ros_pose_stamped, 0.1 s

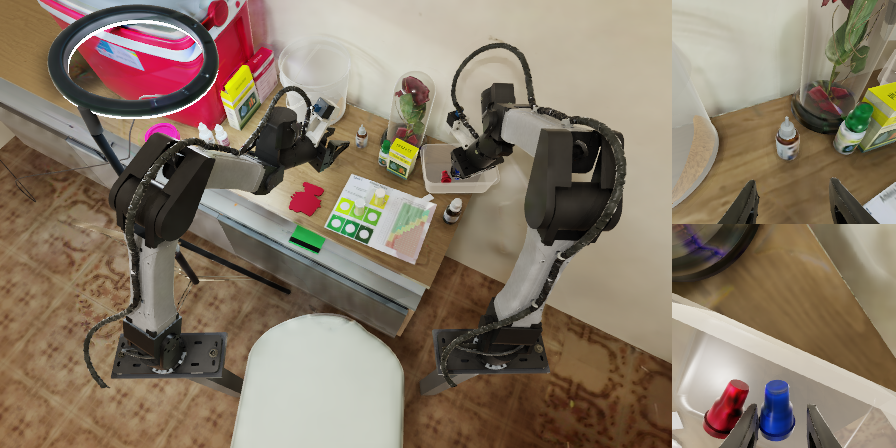R 400 -306 28, 24 15 -96, 40 -92 -4, 33. L 454 -22 85, 58 -73 -37, -78 -63 2, 48. Camera -147 -20 827, 46 1 -89, -1 -100 -1
right_pose: {position: {x: 0.4003, y: -0.3060, z: 0.0283}, orientation: {x: -0.970, y: -0.199, z: -0.133, w: 0.048}}
right_gripper: {position: 0.0334}
left_pose: {position: {x: 0.4545, y: -0.0217, z: 0.0846}, orientation: {x: 0.749, y: -0.351, z: 0.504, w: 0.248}}
left_gripper: {position: 0.0483}

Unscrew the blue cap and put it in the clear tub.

right_pose: {position: {x: 0.4087, y: -0.3121, z: 0.0324}, orientation: {x: -0.970, y: -0.193, z: -0.143, w: 0.031}}
right_gripper: {position: 0.0336}
left_pose: {position: {x: 0.4472, y: -0.0210, z: 0.0914}, orientation: {x: 0.743, y: -0.361, z: 0.503, w: 0.254}}
left_gripper: {position: 0.0484}
